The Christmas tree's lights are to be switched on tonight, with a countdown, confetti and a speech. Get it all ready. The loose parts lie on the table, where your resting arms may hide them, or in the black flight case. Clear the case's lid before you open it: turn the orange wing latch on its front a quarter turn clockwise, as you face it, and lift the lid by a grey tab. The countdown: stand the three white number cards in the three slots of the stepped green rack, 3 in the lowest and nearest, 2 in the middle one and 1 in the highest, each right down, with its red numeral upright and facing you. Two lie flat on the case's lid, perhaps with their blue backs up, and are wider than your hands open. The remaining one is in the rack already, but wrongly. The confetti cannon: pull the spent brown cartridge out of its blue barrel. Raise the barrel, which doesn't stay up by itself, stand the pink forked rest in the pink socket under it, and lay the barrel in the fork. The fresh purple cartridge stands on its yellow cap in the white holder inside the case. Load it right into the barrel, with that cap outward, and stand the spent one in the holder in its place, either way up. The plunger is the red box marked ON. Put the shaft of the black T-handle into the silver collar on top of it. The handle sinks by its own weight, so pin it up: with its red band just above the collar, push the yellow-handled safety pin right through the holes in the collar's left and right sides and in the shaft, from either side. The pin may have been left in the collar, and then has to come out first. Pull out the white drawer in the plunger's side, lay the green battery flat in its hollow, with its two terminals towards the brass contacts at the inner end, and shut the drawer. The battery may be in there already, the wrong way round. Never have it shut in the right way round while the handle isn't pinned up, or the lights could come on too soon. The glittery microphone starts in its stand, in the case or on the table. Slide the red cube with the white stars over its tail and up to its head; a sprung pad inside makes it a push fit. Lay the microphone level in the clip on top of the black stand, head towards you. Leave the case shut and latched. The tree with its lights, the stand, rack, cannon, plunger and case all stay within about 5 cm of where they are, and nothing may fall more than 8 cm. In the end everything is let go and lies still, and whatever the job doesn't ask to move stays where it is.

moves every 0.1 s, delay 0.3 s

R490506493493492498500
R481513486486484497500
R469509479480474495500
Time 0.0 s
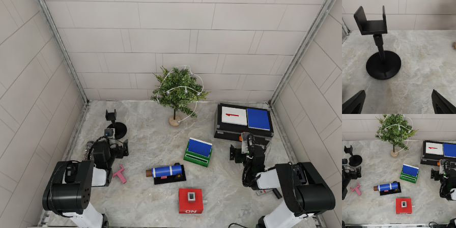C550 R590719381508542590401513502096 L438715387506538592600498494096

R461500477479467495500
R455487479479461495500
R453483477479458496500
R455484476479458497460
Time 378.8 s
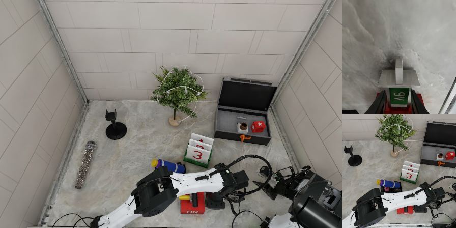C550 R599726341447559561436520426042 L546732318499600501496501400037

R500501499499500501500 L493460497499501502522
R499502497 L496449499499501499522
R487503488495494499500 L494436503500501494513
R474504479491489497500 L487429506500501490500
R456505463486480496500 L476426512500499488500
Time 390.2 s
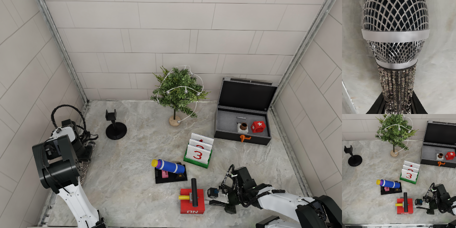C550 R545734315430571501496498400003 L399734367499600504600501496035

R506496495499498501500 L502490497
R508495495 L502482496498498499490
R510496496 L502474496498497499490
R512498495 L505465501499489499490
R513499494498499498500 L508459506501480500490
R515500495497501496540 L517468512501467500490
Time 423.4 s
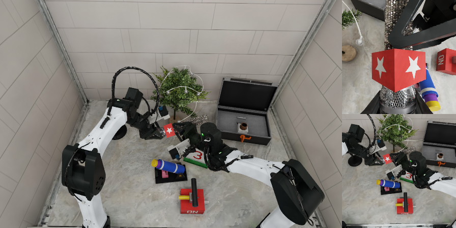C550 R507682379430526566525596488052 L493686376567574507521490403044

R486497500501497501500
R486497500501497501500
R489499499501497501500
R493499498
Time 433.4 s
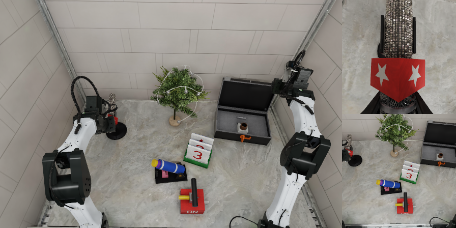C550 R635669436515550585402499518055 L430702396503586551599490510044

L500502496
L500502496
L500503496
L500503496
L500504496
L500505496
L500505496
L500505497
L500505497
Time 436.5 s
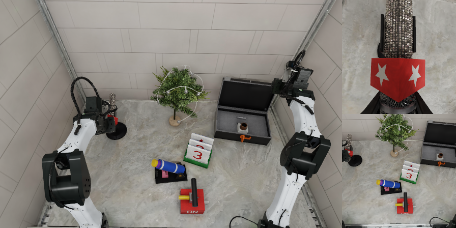C550 R635669436515550585402499518055 L430702395503585552599490510044

L498488512506500501500
L498482517509500502500
L498481518510500502500
L498481517509500501500
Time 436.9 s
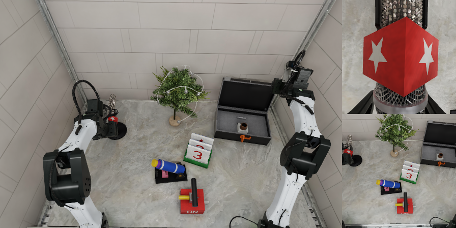C550 R635669436515550585402499518055 L430707389504591542599491511066

L498483515508501501500
L499486512507501501500
L499492506504500501500
L500496501
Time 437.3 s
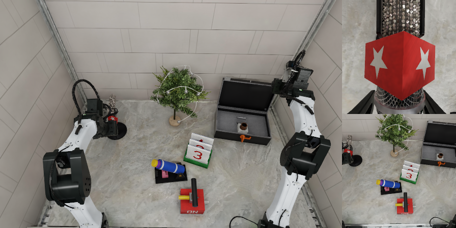C550 R635669436515550585402499518055 L430705393503588547599490511066

L500498499
L500498498
L501498498
L501498498
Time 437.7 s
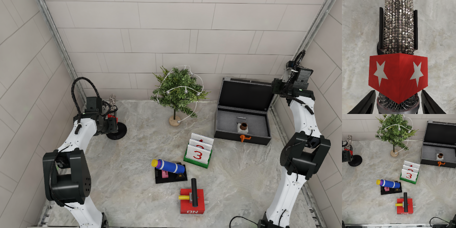C550 R635669436515550585402499518055 L430703395503587550599491510066

L501498499
hold
L501501499
L500502499
L500501499
L500501499
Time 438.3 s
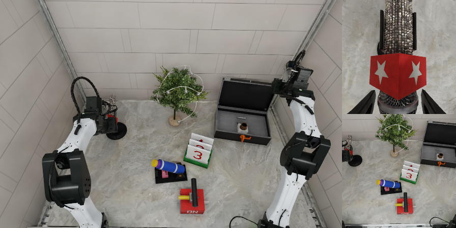C550 R635669436515550585402499518055 L430703395503586550599491510066

R499505506 L501497494498500500500
R499511513499500501500 L501493489
R500514517 L500488486497500499500
R499516518 L500484485
R497516512 L500479482
R496511509 L499475478497500499500
R496507506 L498469476
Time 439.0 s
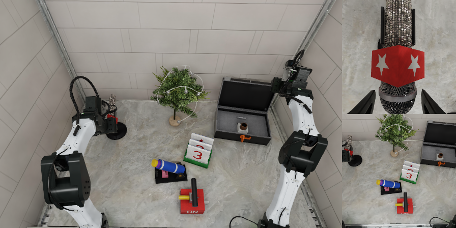C550 R636672441515548586402500518055 L430700392503587549599491510066

R497505506 L498465475
R497506503 L499470480499501500500
R497508500 L499477485500501500500
R496509498 L500490490
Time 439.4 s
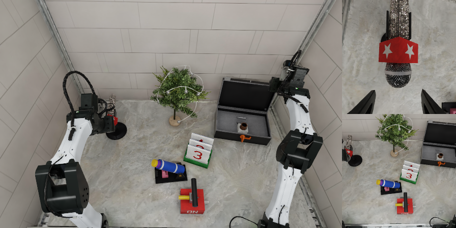C550 R636673445515548586401500517055 L430690387502587550599491511066

R496508498 L499498494
R496507499 L499502497
R496508499 L499501498
R497506499
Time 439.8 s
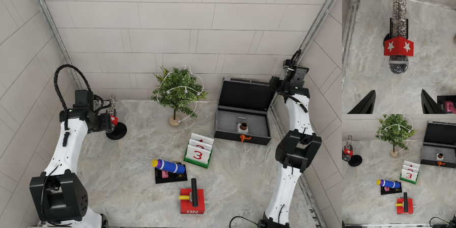C550 R636673445515548586401500517055 L429683383502586551599491511066

R499505499
R501503499
R502502500
R502501500
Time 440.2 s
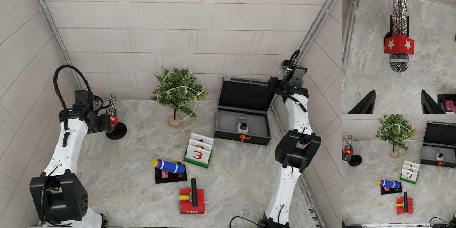C550 R635674445513550585401499516055 L429684383502587550599491511066

L501502501
L500502501
R501498500
R501497500 L500502501
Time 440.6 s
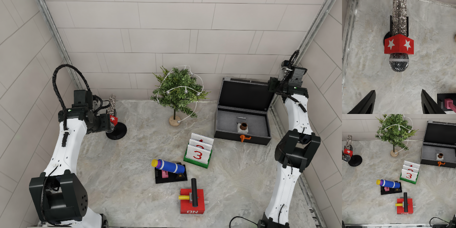C550 R635675445514551585401498517055 L429683383503586550599491510066

R501497500 L500502501
R501497500
R501497500
R501497500502500499495
R501497500502500499495
R501498500501500499494
R500497499501500500494
R500496499501500500494
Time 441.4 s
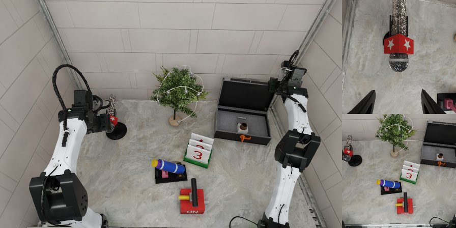C550 R635676445514551585401499517051 L429683383503587550599491510066

R500496499501500500494
R499496499501500500494
R499496498500500500494
R499496498500500500494
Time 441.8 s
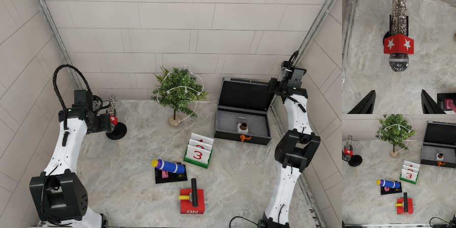C550 R635676445514550585402499517043 L429684383503587550599491510066

R499496497500500500494
R499496497500499500494
R498496498500499500494
R498497498500499500494
